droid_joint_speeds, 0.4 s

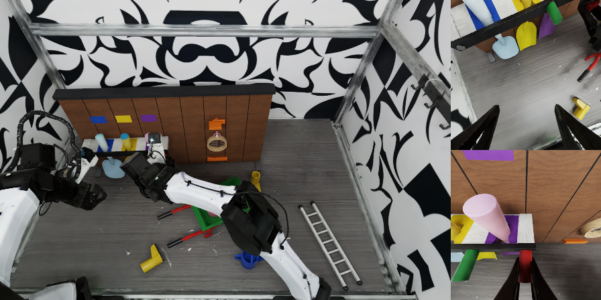R joints 59 134 113 -23 47 34, 412 132 154, 87 4 -49, 5 -100 2, 16. L joints 12 66 58 -56 16 30, 275 317 180, 46 -18 -87, -36 -93 0, 89. Camera -127 -58 870, 63 -2 -78, 0 -100 2

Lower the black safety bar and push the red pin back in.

[0.00, 0.01, 0.03, -0.03, -0.01, 0.00, 0.64, 0.00, 0.00, 0.00, 0.00, 0.00, 0.00, 0.07]
